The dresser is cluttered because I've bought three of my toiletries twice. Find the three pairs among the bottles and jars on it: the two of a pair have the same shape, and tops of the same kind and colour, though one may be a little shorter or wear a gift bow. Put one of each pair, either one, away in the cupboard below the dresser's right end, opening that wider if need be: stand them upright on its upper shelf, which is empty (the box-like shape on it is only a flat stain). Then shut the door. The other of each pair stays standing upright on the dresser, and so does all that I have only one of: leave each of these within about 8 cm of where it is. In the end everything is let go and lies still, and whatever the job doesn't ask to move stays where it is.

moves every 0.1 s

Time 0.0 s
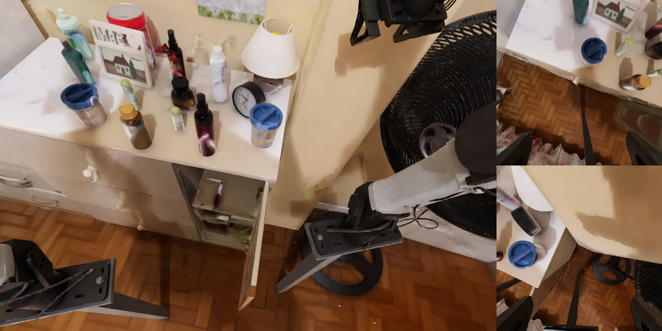C557 R565564365490590543598501521092 L393561333492587549599499516092

L502512504504501501500
L503525507507502501500
L506538507510502501500
L510541508514503501500
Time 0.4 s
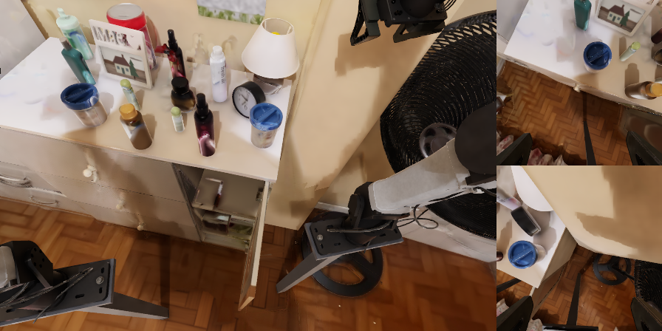C557 R565564365490590543598501521092 L391572337490582556599501516092

L514544509516504501500
L516547509515505500500
L516549510514505498500
L515549511514504497500
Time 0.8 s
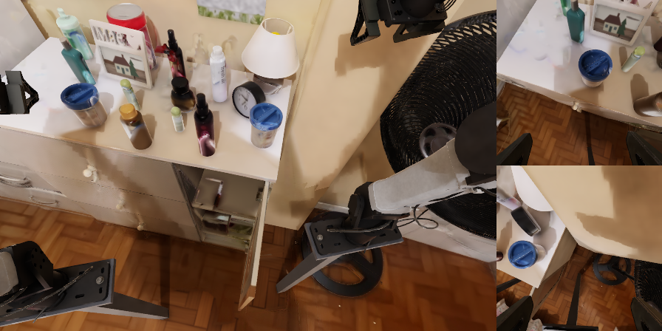C557 R565564365490590543598501521092 L394589342489570571599504512092

L514546511513504497500
L514544511513504497500
L513540513512504497500
L513539514510504496500
